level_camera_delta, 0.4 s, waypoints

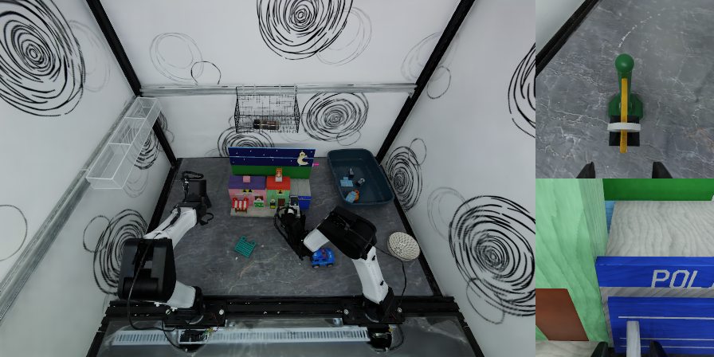R 108 850 531, 2 30 95, 100 0 -2, 27. L -305 766 510, -36 70 62, 87 1 50, 36. Camera 890, 0 77 64, 100 0 0

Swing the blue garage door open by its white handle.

R500500500500501500491 L501500500500500499501
